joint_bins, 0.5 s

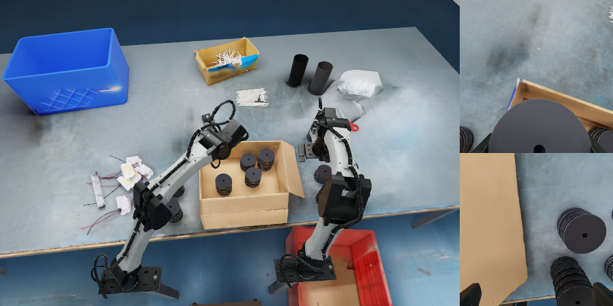R joints -12 106 97 -74 1 -8, 366 -390 165, 12 -5 -99, -8 -100 4, 94. L joints -47 132 137 -72 -40 -57, 430 7 223, 68 22 -70, 32 -95 2, 67. Camera -125 -37 996, 55 -3 -84, -6 -100 0

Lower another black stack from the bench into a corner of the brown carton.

98 149 149 123 125 102 255 125 148 137 130 125 109 69
